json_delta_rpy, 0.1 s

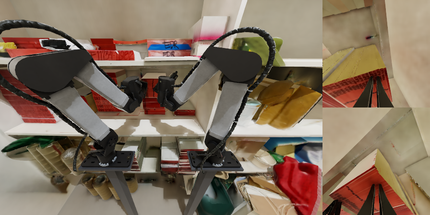R 351 -9 238, 100 0 6, 4 -79 -61, 10. L 353 115 248, 99 -3 13, -13 -24 96, 9. Camera -247 0 413, 87 0 -49, 0 -100 0

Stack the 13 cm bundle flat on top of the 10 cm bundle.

{"right": {"position": {"x": 0.1, "y": -0.4, "z": -0.2}}, "left": {"position": {"x": -0.1, "y": 0.5, "z": 0.0}, "grip": 0.11}}
